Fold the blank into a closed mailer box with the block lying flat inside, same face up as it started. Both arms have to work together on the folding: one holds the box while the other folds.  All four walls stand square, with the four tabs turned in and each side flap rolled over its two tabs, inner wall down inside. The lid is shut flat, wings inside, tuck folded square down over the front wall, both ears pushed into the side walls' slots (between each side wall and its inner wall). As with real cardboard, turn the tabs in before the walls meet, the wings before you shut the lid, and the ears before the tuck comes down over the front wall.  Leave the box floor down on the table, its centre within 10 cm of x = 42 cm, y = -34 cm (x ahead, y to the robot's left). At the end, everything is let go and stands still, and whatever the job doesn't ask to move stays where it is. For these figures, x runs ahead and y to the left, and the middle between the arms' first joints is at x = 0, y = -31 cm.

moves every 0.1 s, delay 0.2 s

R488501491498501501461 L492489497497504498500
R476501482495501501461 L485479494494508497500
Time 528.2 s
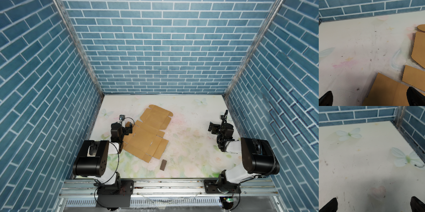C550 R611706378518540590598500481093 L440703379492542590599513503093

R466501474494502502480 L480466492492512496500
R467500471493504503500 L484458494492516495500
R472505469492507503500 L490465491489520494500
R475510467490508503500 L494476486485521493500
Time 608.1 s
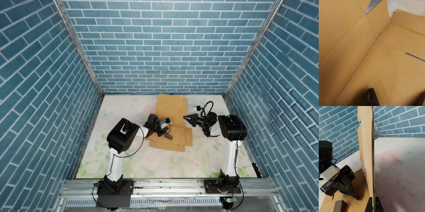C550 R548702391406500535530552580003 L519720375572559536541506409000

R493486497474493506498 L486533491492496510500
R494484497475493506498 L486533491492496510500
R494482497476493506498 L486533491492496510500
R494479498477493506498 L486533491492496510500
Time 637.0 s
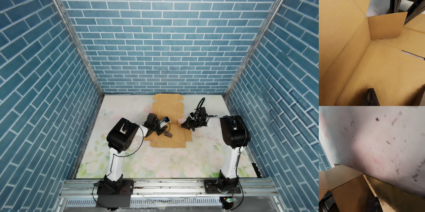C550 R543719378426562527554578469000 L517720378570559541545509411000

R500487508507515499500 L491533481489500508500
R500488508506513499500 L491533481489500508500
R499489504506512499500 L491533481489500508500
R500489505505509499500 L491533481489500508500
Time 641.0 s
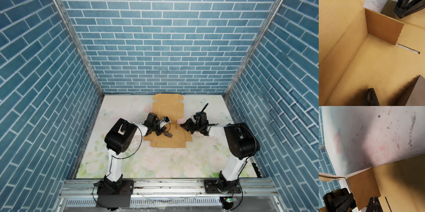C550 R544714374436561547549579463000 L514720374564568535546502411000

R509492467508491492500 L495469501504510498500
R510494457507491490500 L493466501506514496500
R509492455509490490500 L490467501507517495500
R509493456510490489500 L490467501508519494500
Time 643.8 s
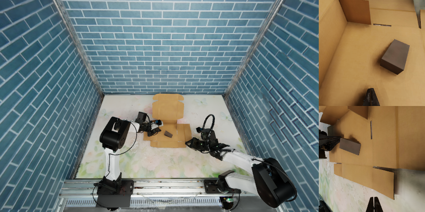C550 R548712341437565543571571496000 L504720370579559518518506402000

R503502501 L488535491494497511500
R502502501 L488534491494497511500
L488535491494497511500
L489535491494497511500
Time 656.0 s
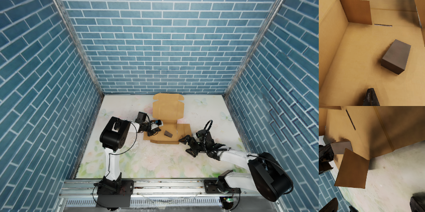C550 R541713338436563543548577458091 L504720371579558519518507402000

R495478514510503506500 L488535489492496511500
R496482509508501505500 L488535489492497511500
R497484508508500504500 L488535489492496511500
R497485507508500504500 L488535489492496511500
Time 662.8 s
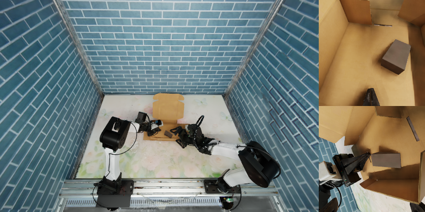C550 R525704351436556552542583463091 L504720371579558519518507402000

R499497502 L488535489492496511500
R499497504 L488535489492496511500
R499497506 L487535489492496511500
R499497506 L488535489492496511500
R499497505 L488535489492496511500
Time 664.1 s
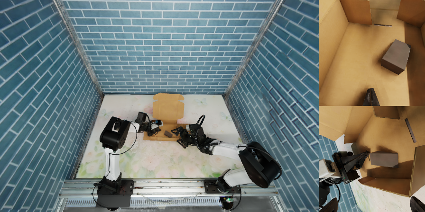C550 R529705349433555549543583466091 L504720371579558519518507402000

R519502506501496501500 L487535489492496511500
R516504509501496501500 L487535489492496511500
R508505512500495500500 L488535489492496511500
R501504517499495500500 L488535489492496511500
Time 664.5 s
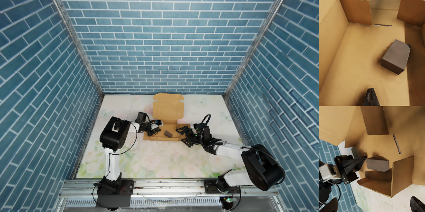C550 R537705353432553550542585468091 L504720371579558519518507402000

R497499513500496501500 L488535489492496511500
R492498509500496501500 L488535489492496511500
R490501505499497501500 L488535489492496511500
R491503504 L487535489492496511500
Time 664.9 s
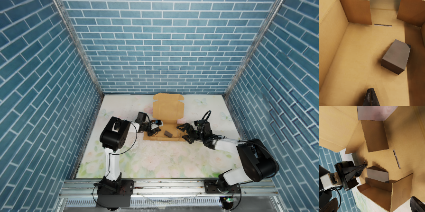C550 R537705359431553549543585468091 L504720371579558519518507402000

R490502503 L488535489492496511500
R489500501 L488535489492496511500
R487499502 L488535489492496511500
R489499502 L487535489492496511500
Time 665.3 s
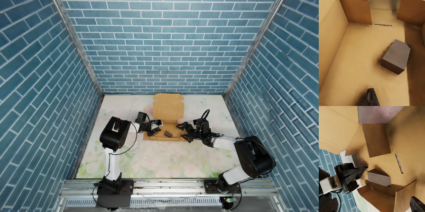C550 R536706361431554548543584468091 L504720371579558519518507402000

R490500502 L487535489492496511500
R489500501 L488535489492496511500
R488499501 L488535489492496511500
R490499501 L488535489492496511500
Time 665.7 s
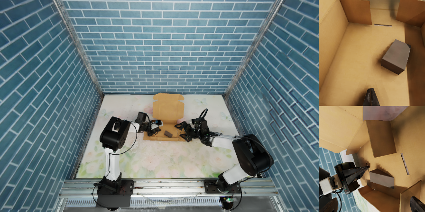C550 R534706361430554547543584469091 L504720371579558519518507402000

R494499501 L488535489492496511500
R496500501 L488535489492496511500
R496500501 L488535489492496511500
R496500501 L487535489492496511500
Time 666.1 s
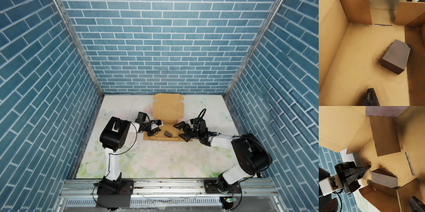C550 R532706361430553547543584469091 L504720371579558519518507402000

R496500501 L487535489492496511500
R496499500 L488535489492496511500
R496499500 L488535488492497511500
R496499500 L488535489492496511500
R496499500 L488535489492496511500
R496499500 L488535488492497511500
R497500500 L488535489492496511500
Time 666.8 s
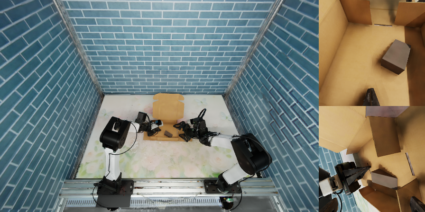C550 R532706362430554547543584469091 L504720371579558519518507402000

R498500500 L488535489492496511500
L488535489492496511500
L488535489492496511500
L488535489492496511500
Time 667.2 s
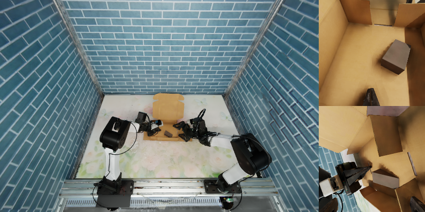C550 R531706362430553547543585468091 L504720371579558519518507402000

R510498500 L488535489492496511500
R522495499 L487535489492496511500
R527495497499497496500 L487535489492496511500
R528496494498494493500 L488535489492496511500
R520500488496488487500 L488535489492496511500
R515504485495485483500 L488535489492496511500
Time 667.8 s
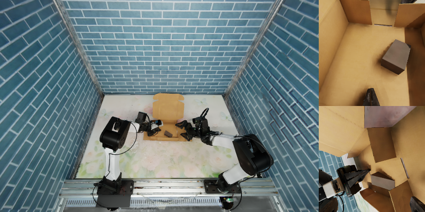C550 R538705363432555548544584467091 L504720371579558519518507402000

R515508482493483481500 L488535489492496511500
R517513479491483479500 L488535489492496511500
R520517478489483477500 L488535489492496511500
R521522477488484476500 L488535489492496511500
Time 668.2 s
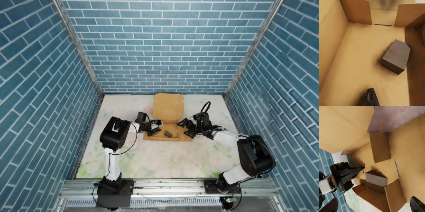C550 R541702363435565539560576474091 L504720371579558519518507402000

R523523476487484475500 L487535489492496511500
R524522474487484475500 L487535489492496511500
R523520475488484475500 L488535489492496511500
R524518475488484475500 L488535489492496511500
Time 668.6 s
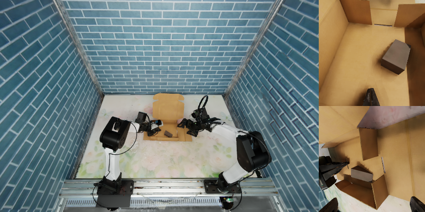C550 R545705362446580526578560479091 L504720371579558519518507402000

R523517474488484475500 L488535489492496511500
R523516474487484475500 L487535489492496511500
R525518475488486479500 L488535489492496511500
R527519477489489483500 L488535489492496511500
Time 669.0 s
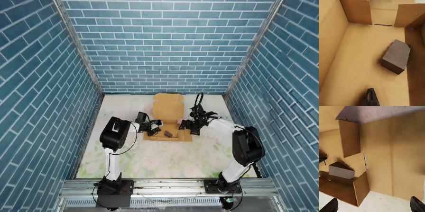C550 R550707360462591515591540487091 L504720371579558519518507402000

R525517478491492487500 L488535489492496511500
R522515481493494491500 L488535489492496511500
R519513484494496494500 L488535489492496511500
R518514484493498496500 L488535489492496511500
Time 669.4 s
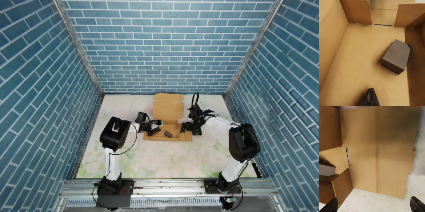C550 R554710358471595508596529494091 L504720371579558519518507402000

R518516484493499497500 L487535489492496511500
R517516485493499497500 L487535489492496511500
R516516485494499497500 L488535489492496511500
R515515486494499497500 L488535489492496511500
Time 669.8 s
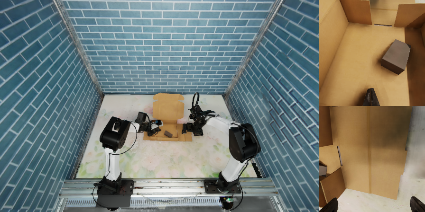C550 R557712358473596507596528495091 L504720371579558519518507402000

R514512486494499498500 L488535489492496511500
R511510486494499498500 L488535489492496511500
R510509486494499498500 L488535489492496511500
R509509485494499498500 L488535489492496511500
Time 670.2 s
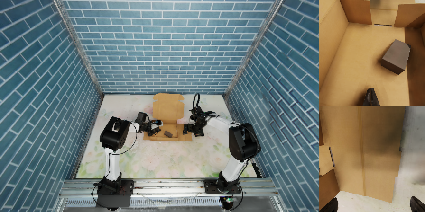C550 R559714358473596508596527495091 L504720371579558519518507402000

R509509484493499498500 L488535489492496511500
R509509484493499498500 L488535489492496511500
R509508484493499498500 L487535489492496511500
R509509484493499498500 L487535489492496511500
R509509484493500498500 L488535489492496511500
R510509484493500498500 L488535489492496511500
R510509484493500497500 L488535489492496511500
R510508484493500497500 L488535489492496511500
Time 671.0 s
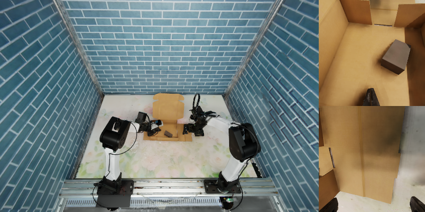C550 R559714358473596508596527496091 L504720371579558519518507402000

R510508485493500498500 L488535489492496511500
R509508484493500498500 L487535489492496511500
R509508484493500498500 L487535489492496511500
R509508484493500498500 L488535489492496511500
R509508485493500498500 L488535488492496511500
R509508484493500498500 L488535489492496511500
R509508484493500498500 L488535489492496511500
R509508484493500498500 L488535489492496511500
R509508484493500498500 L488535489492496511500
R509508484493500497500 L487535489492496511500
R508507487494500498500 L487535489492496511500
R506505490496499498500 L488535489492496511500
R505504492496499499500 L488535489492496511500
R504504492496499499500 L488535489492496511500
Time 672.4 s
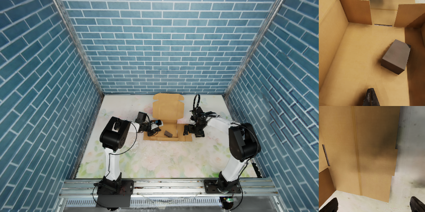C550 R560715357474596506596527495092 L504720371579558519518507402000

R504503492497500499500 L488535489492496511500
R504502493497500499500 L488535489492496511500
R504502493497500499500 L488535489492496511500
R503502494497500499500 L487535489492496511500
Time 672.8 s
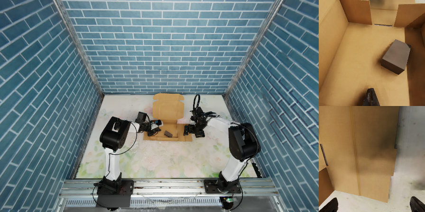C550 R560715356474596505596526495092 L504720371579558519518507402000

R503501494497500499500 L487535489492496511500
R504506493497500499460 L488535489492496511500
R504510493497500499460 L488535488492496511500
R503513492497501499473 L488535489492496511500
R503514493498501499494 L488535489492496511500
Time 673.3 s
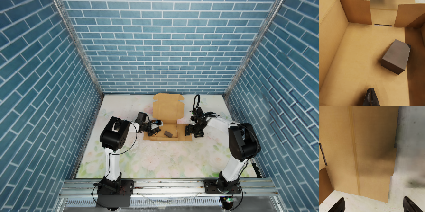C550 R560716356474597504596526495053 L504720371579558519518507402000

R502511496 L488535489492496511500
R502510497 L488535489492496511500
R501510498 L487535489492496511500
R501511497 L487535489492496511500
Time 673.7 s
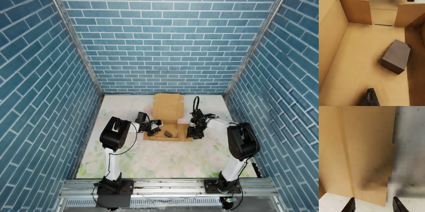C550 R561719354474597504597526495047 L504720371579558519518507402000

R502508496 L488535489492496511500
R501506496 L488535489492496511500
R501506496 L488535489492496511500
R502506496 L487535489492496511500
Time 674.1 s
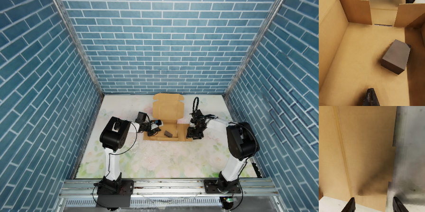C550 R561720354474597504596526495047 L504720371579558519518507402000

R501506496 L488535489492496511500
R501506496 L488535489492496511500
R502506496 L488535489492496511500
R501506496 L488535489492496511500
R501504496 L488535489492496511500
R500502497 L488535489492496511500
R498501497 L488535489492496511500
R497500497 L487535489492496511500
R495500497 L487535489492496511500
R493500497 L488535489492496511500
R490500498 L488535489492496511500
R488500498 L488535489492496511500
R491500499 L488535489492496511500
R494500499 L488535489492496511500
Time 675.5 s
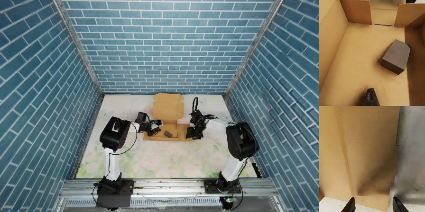C550 R559721354475597504597525495047 L504720371579558519518507402000

R496500499 L488535489492496511500
R497500499 L487535489492496511500
R497500499 L488535489492496511500
R497500499 L488535489492496511500
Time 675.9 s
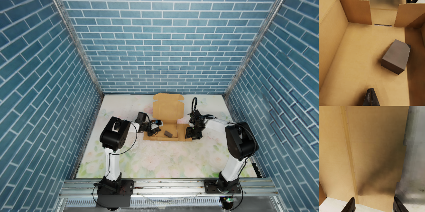C550 R558721354475597504597525494047 L504720371579558519518507402000

R497500499 L488535489492496511500
R497500499 L487535489492496511500
R497500499 L487535489492496511500
R497500499 L488535489492496511500
R497500498 L488535489492496511500
R497500499 L488535489492496511500
R497500499 L488535489492496511500
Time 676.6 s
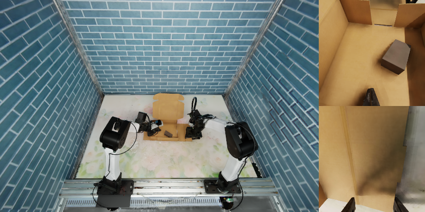C550 R558721354476597504597524493047 L504720371579558519518507402000

R498500499 L488535489492496511500
R497500499 L488535489492496511500
R497500499 L487535489492496511500
R497500499 L488535489492496511500
R498500499 L488535489492496511500
R498500498 L488535489492496511500
R497500498 L487535489492496511500
R498500499 L487535489492496511500
R498500498 L488535489492496511500
R498500498 L488535489492496511500
R498500498 L488535488492496511500
R498500498 L488535489492496511500
R498500498 L488535489492496511500
R497498498 L488535489492496511500
R497495498 L488535489492496511500
R497493499 L487535489492496511500
R496491500 L487535489492496511500
R496488500 L488535489492496511500
R495486500 L488535488492496511500
R494483500 L488535489492496511500
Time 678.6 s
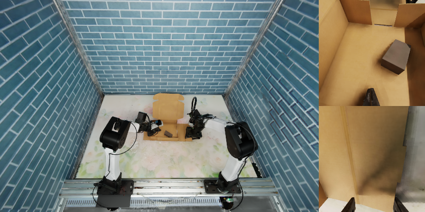C550 R558720354477597503597523493047 L504720371579558519518507402000

R493481500 L488535489492496511500
R492479500 L488535489492496511500
R492477500 L488535489492496511500
R492479501501500503500 L487535489492496511500
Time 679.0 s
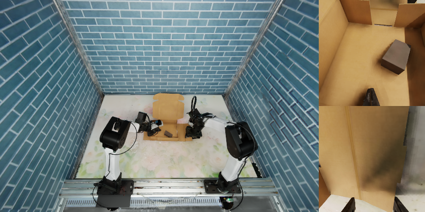C550 R558718354478598502597522493047 L504720371579558519518507402000

R493482501502500503500 L487535489492496511500
R495485501502501503500 L488535489492496511500
R496487501503501503500 L488535489492496511500
R498487502503501503500 L488535489492496511500
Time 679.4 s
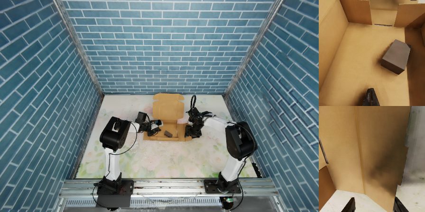C550 R556716354478597501597522493047 L504720371579558519518507402000

R498487502503500503500 L488535489492496511500
R498487502503500503500 L488535489492496511500
R499487502503500502500 L488535489492496511500
R499488503503500502500 L487535489492496511500
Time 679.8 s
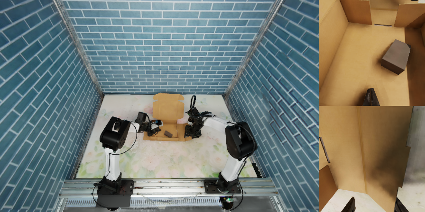C550 R556716354477597500597523493047 L504720371579558519518507402000

R499488503503500502500 L488535489492496511500
R499487503503500502500 L488535489492496511500
R499487503503500502500 L488535489492496511500
R499488503503500502500 L487535489492496511500
R499487503503500502500 L488535489492496511500
R499487503503500502500 L488535489492496511500
R499487503503500502500 L488535489492496511500
R499488503503500502500 L488535489492496511500
R499487503503500502500 L488535489492496511500
R500488503503500502500 L488535489492496511500
R500489503503500501500 L487535489492496511500
R500490502503501501500 L487535489492496511500
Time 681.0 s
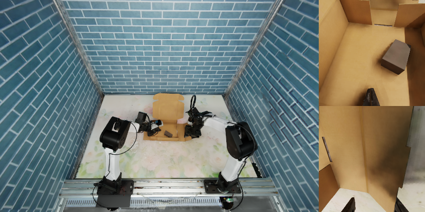C550 R556715354476597501597524493047 L504720371579558519518507402000

R501490502503501501500 L488535489492496511500
R501490502503500501500 L488535489492496511500
R501491502503500501500 L488535489492496511500
R501492502 L487535489492496511500
R501492502 L488535489492496511500
R500493502503500505460 L488535489492496511500
R499495501503500509460 L488535489492496511500
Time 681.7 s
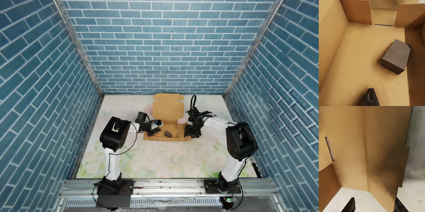C550 R555715354476597501597524493047 L504720371579558519518507402000

R499495501503500508474 L488535489492496511500
R501496501502500505495 L488535489492496511500
R503496502502501503500 L488535489492496511500
R503496501502501503500 L487535489492496511500
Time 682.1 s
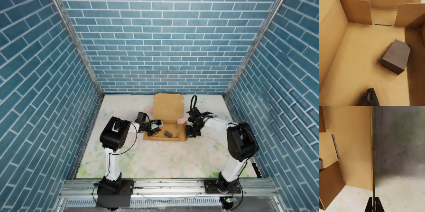C550 R554715353471596501596529494003 L504720371579558519518508402000

R501489501502501500500 L487535489492496511500
R498481501501501497498 L488535489492496511500
R495475502502501495498 L488535488492496511500
R493470503502501493498 L488535489492496511500
R490472501501502493498 L487535489492496511500
R488474502501502493498 L487535489492496511500
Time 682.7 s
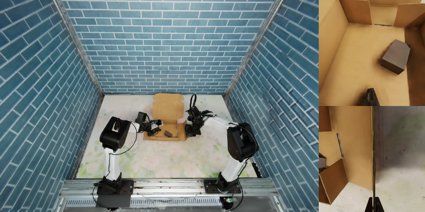C550 R552709354476597501597524495003 L504720371579558519518508402000

R487479502501502491498 L488535488492496511500
R488485502501502488498 L488535488492497511500
R492491502501502486498 L488535488492496511500
R495493503501502486498 L488535488492496511500
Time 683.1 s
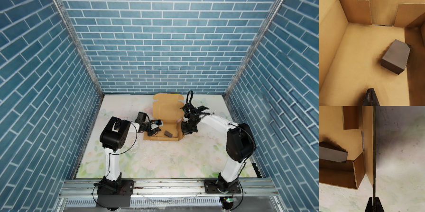C550 R545702354479598501598521495002 L504720371579558519518508402000

R498494503501502487498 L488535488492496511500
R503495503501502490498 L487535488492496511500
R504496503501502492498 L487535489492496511500
R503497503502502492498 L487535488492496511500
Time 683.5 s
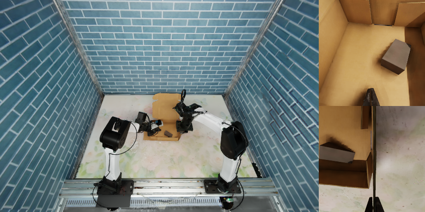C550 R541700354489599501599511495002 L504720371579558519517508402000

R501497503502502492498 L488535488492496511500
R499497503501502492498 L488535488491496511500
R498496503501501492498 L487535488491496512500
R500497503501501493498 L487535488491496512500
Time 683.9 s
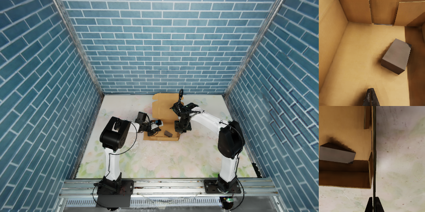C550 R539700354494600501600506495002 L504720371580558519517508402000

R504497503502501495498 L487535488491496512500
R506498503502501496498 L487535489491496512500
R506498503502501497498 L487535488491496512500
R506498503502501497498 L487535488491496512500
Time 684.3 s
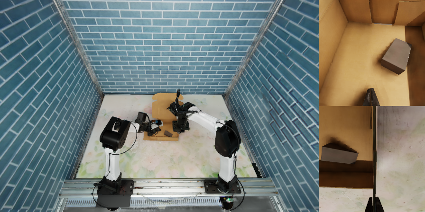C550 R538700354496600501600504495002 L504720371580558519517508402000

R506498503502501497498 L487535488491496512500
R506498503502501497498 L487535489491496512500
R506498503502501497498 L487535489491496512500
R506498503502501497498 L487535489491496512500
R506498503502501497498 L487535489491496512500
R505498503502501497498 L487535488491496512500
R504498503 L487535488491496512500
R503498503 L487535488491496512500
